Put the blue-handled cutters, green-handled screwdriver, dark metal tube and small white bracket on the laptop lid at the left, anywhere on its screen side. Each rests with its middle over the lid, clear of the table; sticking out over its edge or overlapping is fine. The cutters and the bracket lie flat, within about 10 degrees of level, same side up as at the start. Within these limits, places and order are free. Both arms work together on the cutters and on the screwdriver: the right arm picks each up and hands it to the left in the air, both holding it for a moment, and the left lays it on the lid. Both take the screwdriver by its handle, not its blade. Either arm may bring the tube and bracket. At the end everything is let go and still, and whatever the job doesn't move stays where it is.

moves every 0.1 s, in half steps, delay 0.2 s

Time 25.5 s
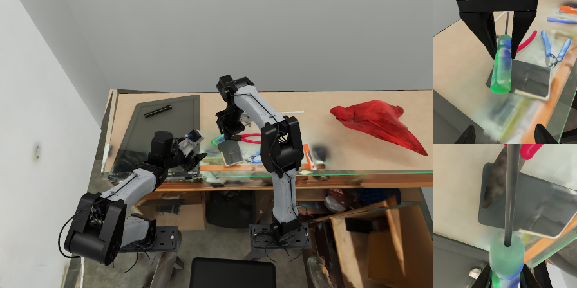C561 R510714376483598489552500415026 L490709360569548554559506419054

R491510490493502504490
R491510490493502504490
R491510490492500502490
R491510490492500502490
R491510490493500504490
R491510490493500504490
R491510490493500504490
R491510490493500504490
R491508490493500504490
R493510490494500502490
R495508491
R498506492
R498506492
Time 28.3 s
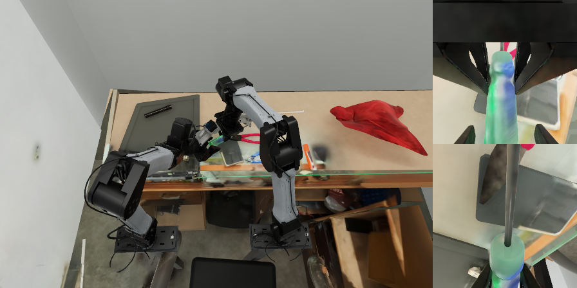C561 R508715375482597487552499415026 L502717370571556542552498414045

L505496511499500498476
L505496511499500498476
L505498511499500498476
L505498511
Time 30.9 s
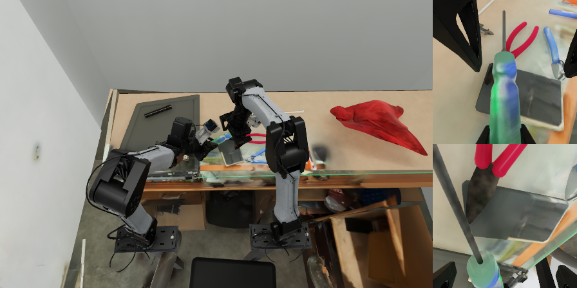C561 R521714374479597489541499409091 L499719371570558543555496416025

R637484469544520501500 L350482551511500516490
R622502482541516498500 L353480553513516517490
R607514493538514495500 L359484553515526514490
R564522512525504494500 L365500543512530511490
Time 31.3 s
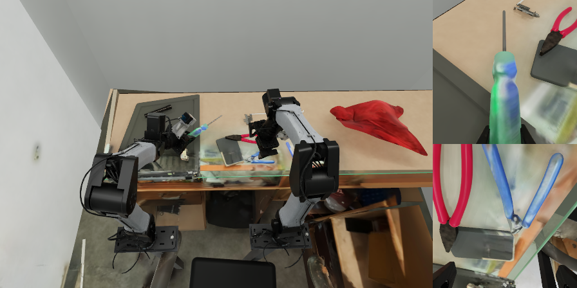C561 R541714364477597501527508404091 L476717381561559553564502423025

R534526521513496496500 L370506533508532506490
R514508531513494496500 L387518526506530500490
R510500526511494497500 L400526522507528494490
R508490519511494497500 L442540503499522490490
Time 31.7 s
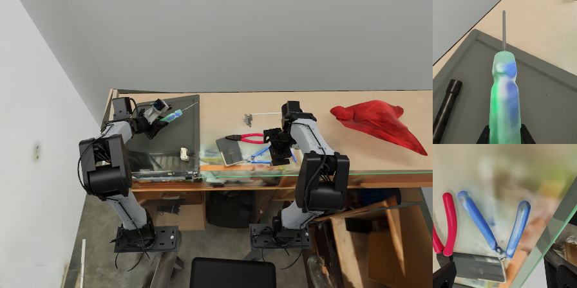C561 R551720362477597509521513403091 L446714397560558555558516420025

R508488514509496495500 L473544487492516488490
R508488512509496495500 L501528477490512488490
R507488510507496496500 L513510479495510489490
R507488510508496498500 L514498483497508490490
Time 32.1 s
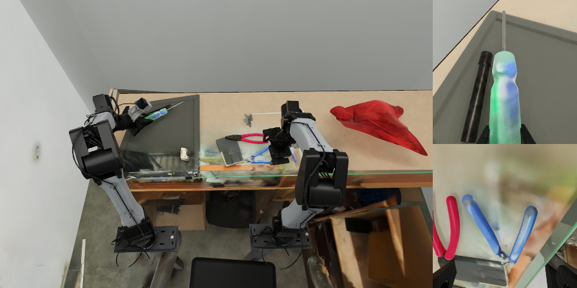C561 R551721363477597510521515403091 L436721399563558552554515417025

R507488510508496498500 L512498486497506490490
R507488510508496498500 L511500486496506493490
R507488510507496496500 L511500486496504493490
R507488510507496496500 L511500486493504492490
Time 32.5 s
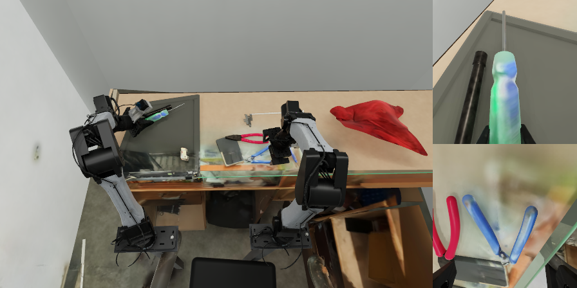C561 R551721363477597510521515403091 L436721399565557551552516416025

R505488511507496496500 L510502484493504492490
R505488511508498498500 L510502484493504492490
R505488511508498498500 L510502484493504492490
R505488511508498498500 L510502484493504492490
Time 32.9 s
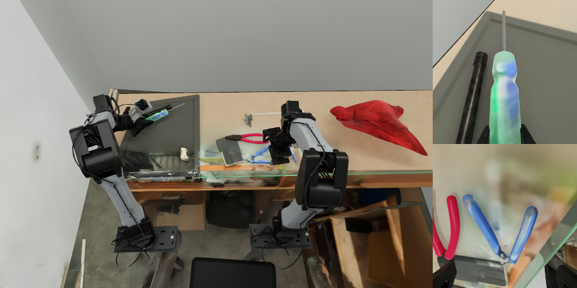C561 R551721363477597510522515404091 L436720399565557551552516416025

R505488511508498498500 L510502484493504492490
R505488511508498498500 L510502484495504491490
R505488511508498498500 L510504484495504491490
R505488509508498498500 L510504484493504492490
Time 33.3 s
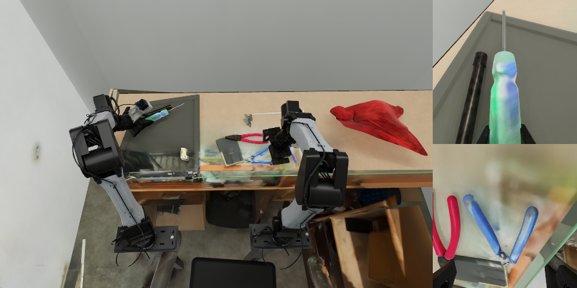C561 R551721363477597510522515404091 L436720399565557551552516416025

R505488509507498496500 L510504484493504492490
R505488509506498498500 L510504484493504492490
R504488507506498498500 L510504484493504492490
R505490509506498498500 L511504486493504492490
R504490507506498498500 L509504487496502493490
R504488507506498498500 L507502489496502493490
R504490507506498498500 L507502489496502493490
R504490507506500498500 L505502490496502495490
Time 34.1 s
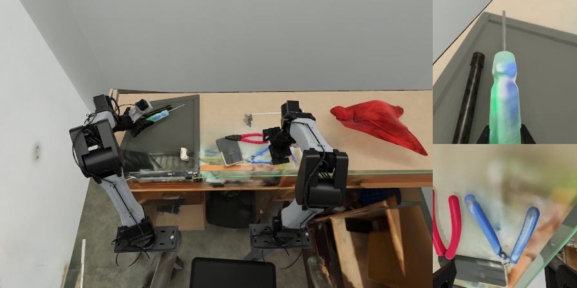C561 R551721363477597510523515404091 L437720399566557550551515416025

R504488507506500498500 L505502490496502495490
R504490507506500498500 L505502490496502495490
R497508509498498499500 L505520490491502492490
R489526514489498499500 L505538490487502491490
R484542515483496499500 L505552490484502490490
R482546516483496499500 L505554490484500490490
R484538515485498498500 L503534491489500493490
R489532514489498497500 L502514493494500495490
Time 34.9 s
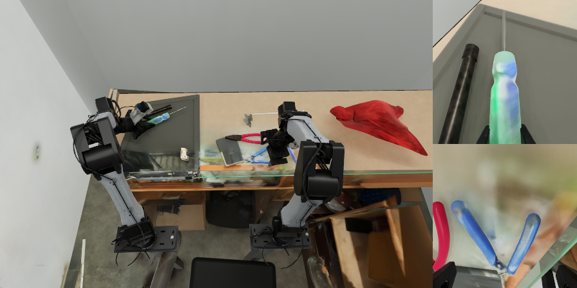C561 R550727363477597502525507403091 L437726398567557547551509415025

R494526514491500498500 L500512494493500498518
R497524509491500498500 L500512494493500498518
R500518508493502498500 L502512491493500498516
R500514506495502497500 L503512489493500498500
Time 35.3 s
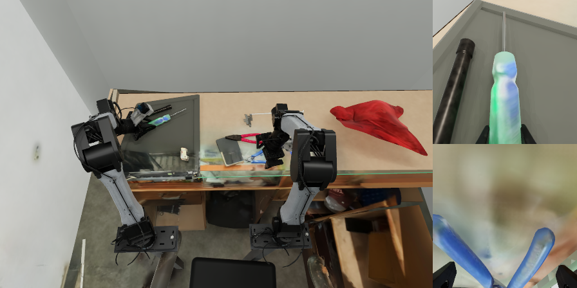C561 R548734363477597492527499404091 L438727398569557546551507414033

R501518498493502498500 L498492486498498499500
R502524493491502497500 L495474483502496501500
R502522491491502497500 L499434469508492506519
R503522491491502497500 L506396457516488510519
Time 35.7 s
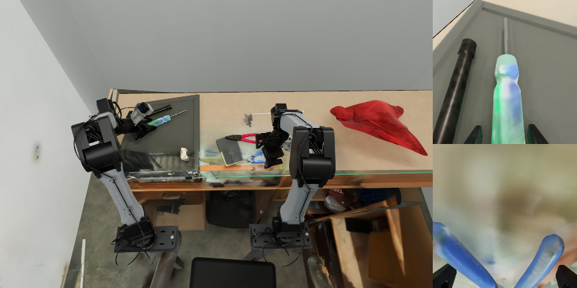C561 R548734364476597492526498404091 L437727399569557546551507414041

R505522488491500497460 L542390437514482511510
R505522488491500497460 L576408425507478510500
R506522484488500495460 L605452412497476505500
R506520484488500493460 L620480414494476502500
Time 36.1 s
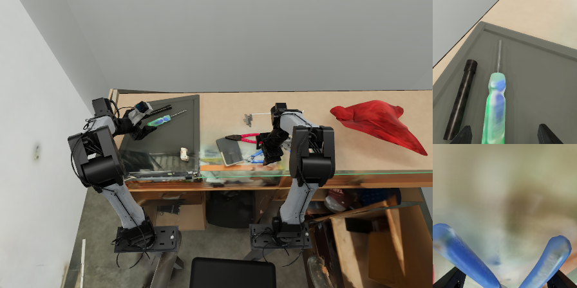C561 R547734365475597493526499403060 L443711389564555554555517418060

R506520484488500493460 L611488419497476497500
R506520484488500495460 L603484425502474491500
R509502483494502495490 L603478432506480486500
R511486482503502495490 L604476435509484483500
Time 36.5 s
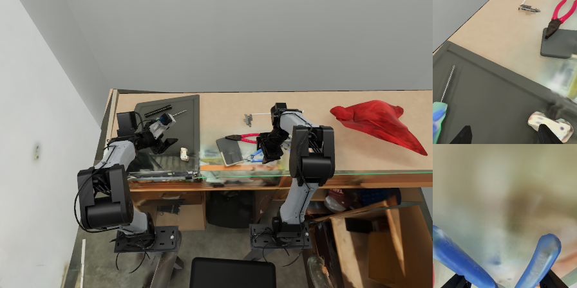C561 R547734365475597492526499403060 L467709372564555554557514419060

R514462483511504495490 L597484454505490482500
R516440485519504494490 L589492471499492482500
R501406502524504495490 L559500501494490487500
R485386513522502496490 L536510516492490494500
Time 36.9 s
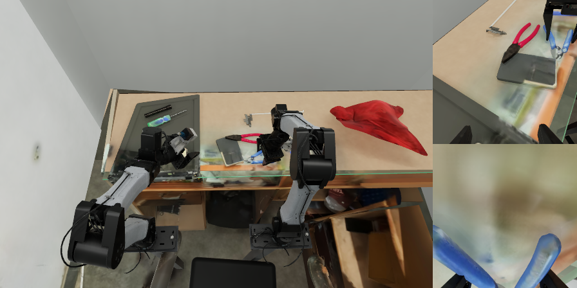C561 R547732363476597495526502404060 L487706360571549552554510417060

R437406521505488496490 L509512522496488499500
R392430530493476498490 L498502521500488500500
R361460529482470497490 L496486520508490500500
R358486520473472494490 L497482518508490500500
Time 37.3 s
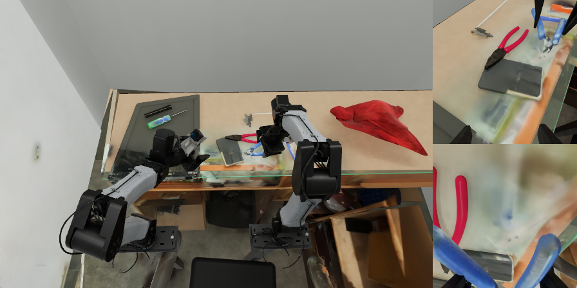C561 R539717369477597504532511406060 L491710359571550549555503417060

R376494510475478493490 L496484516509492502500
R390488510481482493490 L496486516509492502500
R421484503488488495490 L494486516509492502500
R446482502490494495490 L494486514509492502500
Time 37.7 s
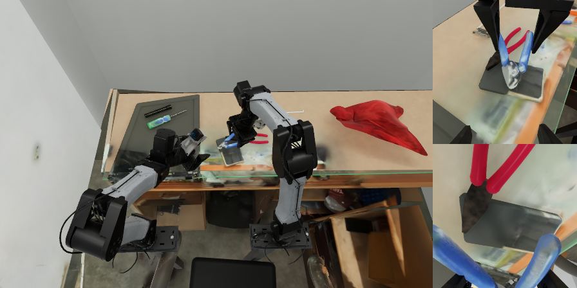C561 R517717374479597492548503412060 L492709360571550549556503417060

R479488492493500496490 L496486514509492502500
R495490491493502496490 L496486514508492500500
R505492490494504495490 L496486514508494500500
R504492493495502497490 L494486514508494500500
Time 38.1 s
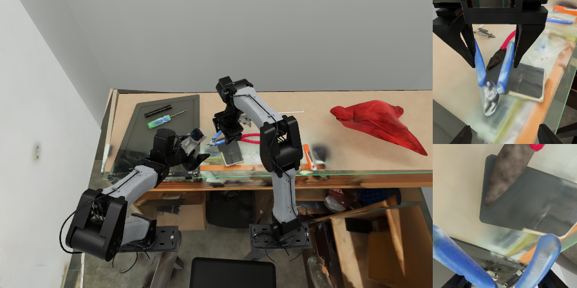C561 R508716376480597488553500415060 L492709360571550550556503417060

R503492495 L493488512507494502500
R501492498 L495488512507494502500
R501492498 L495488512507494502500
R501492498 L495490512506494500500
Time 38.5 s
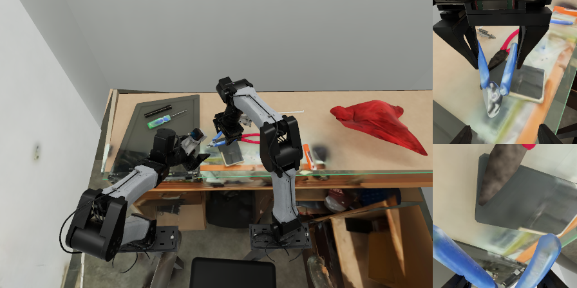C561 R508716375481597487552499415060 L492709360571550550556503417060

R502492499 L493490512507494502500
R502492499 L493490512507494502500
R502492499 L493490512507494502500
R502492499 L495490512506494500500
R502492499 L495490512506494500500
R502494499 L495490512506494500500
R501496498 L495490510506494500500
R501496498 L495490510506494500500
L495492510506494500500
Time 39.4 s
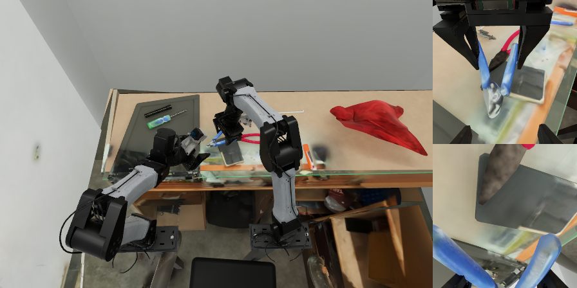C561 R508716375481597486552498415060 L492709360571549550556503417060

L495492510504494501500
L495492510504494501500
L495492510504494501500
L495492510504494501500
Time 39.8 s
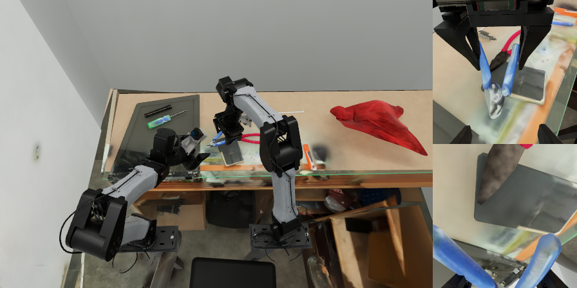C561 R508715375481597486552498415060 L492709361571549550556504417060

L495492510504494501500
L495492510504494501500
L495492510504494501500
L494492508504494501500
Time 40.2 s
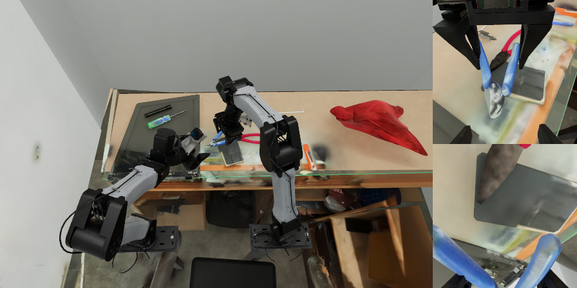C561 R508715374481597486552498415060 L492709361571549551557504418060

L496492507
L499492504
L501492502
L501492502
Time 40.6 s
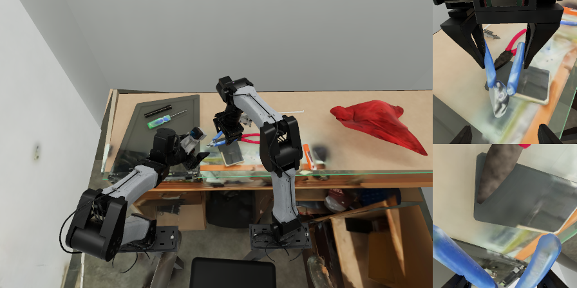C561 R508715374481597486552498415060 L491709361569550552558505419060

L500492500
L502492499
L517498514498500501500
L531504526494500502500
L543514539489500503500
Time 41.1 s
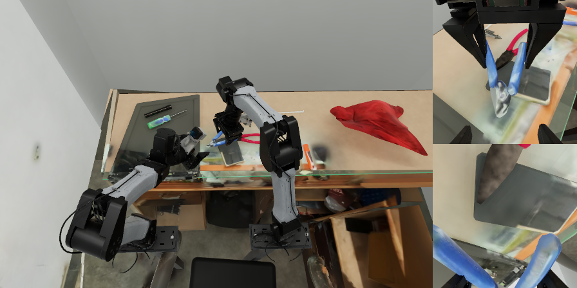C561 R508715374481597486552498415060 L491708362569550553559505419060

L544528541485498505500
L538532535487498504500
L533530526489500503500
L527528519491502505500
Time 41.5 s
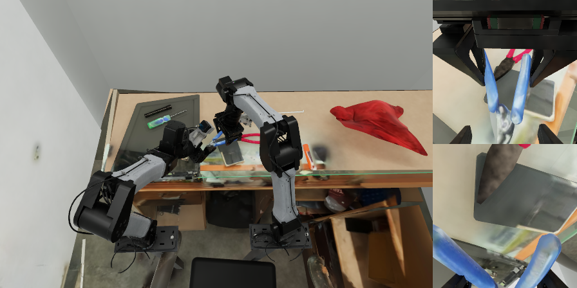C561 R508715374481597486552498415060 L498710368569553550558502418060

L527524519493502504500
L516520512495502504500
L507516502
L501512498496500501460
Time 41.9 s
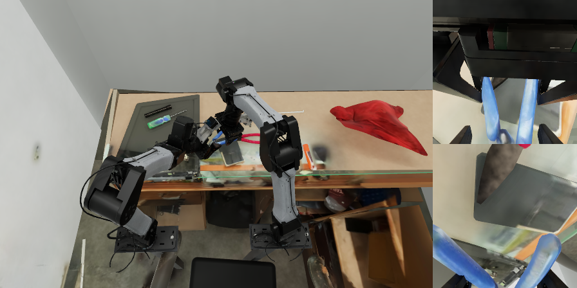C561 R508715374481597486552498415060 L502713372568556547557499418060

L501510496496500501460
L501510498496500501460
R503502495 L498510499499498502469
R503502495 L498510499499498502469
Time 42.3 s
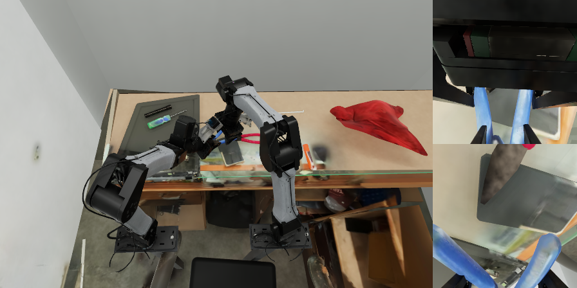C561 R508715375481597487552499414059 L504714372569557546556499417032

R503502495 L496510501499498502469
R503502495 L496510501
R503502495 L496510501
R503502495 L496510501
R503502495 L496512501
R503502495 L496510501
R503502495 L496510501
R503502495 L496510499
R503502495 L496510499
R503502495499500498536 L496510499
R503502495499500498536 L496510499
R501502496499500498530 L498510499
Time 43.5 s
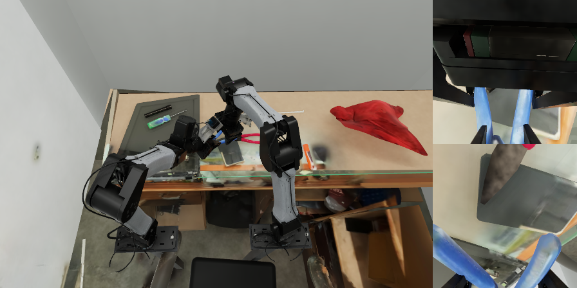C561 R508715375481597487552499414064 L503714372568557546557499418032

R499500502 L499510496
R497498505 L501508496
R496500507 L501506496
R496500507 L501506496
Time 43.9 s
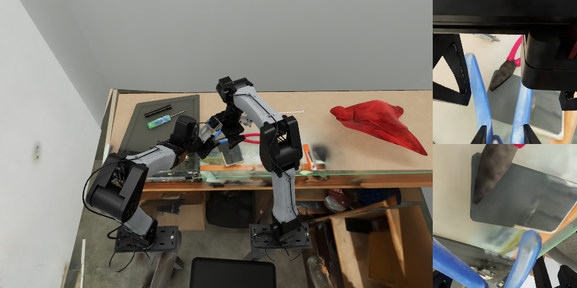C561 R509715374482597484552496414094 L503714372567557547558500418032

R494500508 L501506496
R494498508 L503506495
R507484517507504504500 L503504495
R520470525512510505500 L501504496
R553448536520500498500 L481510487496498499490
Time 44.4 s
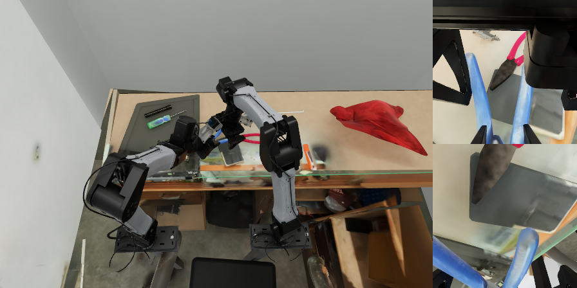C561 R509715373482597484552496414094 L503715372567558547558499418032

R581424547528488489500 L462520478494494500490
R604410548532472480500 L415518473500498508490
R619406542531462470500 L370504485509502516490
R602424528523466472500 L348482494521516521490
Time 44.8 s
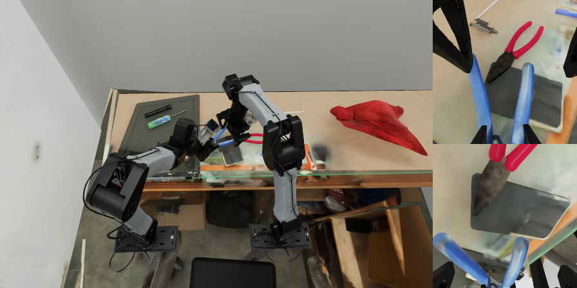C561 R516712377484598486552497415094 L500718370566560546559497419032

R582442517518472476500 L349478491523530522490
R552458512514482483500 L358488478521540521490
R531466512514488490500 L369486475519546515490
R515466514515494495500 L372484476520540504490
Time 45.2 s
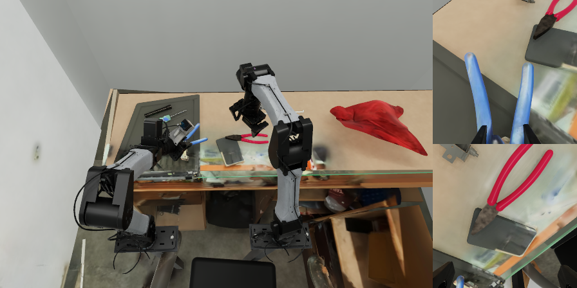C561 R531705380498600491564494423094 L469718373557564552560511421032

R510468518516496499500 L370494477518534497490
R508468519516498499500 L399524470506528484490
R508468519516498499500 L429546471497526476490
R508468519516500499500 L477552471491522471490
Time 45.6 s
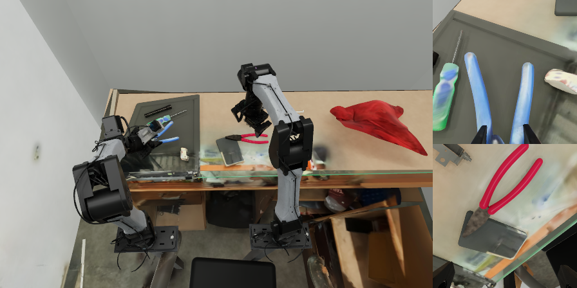C561 R531704379500599490566492425094 L441718374557563553554521418032

R506470521517500501500 L507546475488516472490
R506470521517500501500 L521524479491512476490
R506470521517500501500 L520520484490508480490
R506470521517500501500 L515516481489504484490
